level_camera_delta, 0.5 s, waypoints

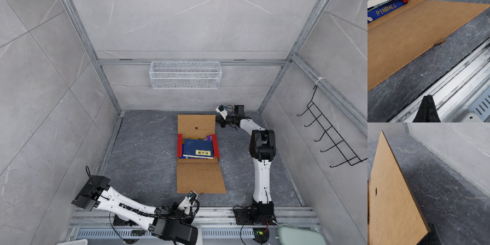R 220 803 697, -83 40 39, 46 8 89, 0. L 32 778 144, 46 70 55, 78 -2 -62, 0. Camera 889, 1 77 64, 100 -1 0

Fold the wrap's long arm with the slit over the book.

R489444434503499492500 L497501509506497503500
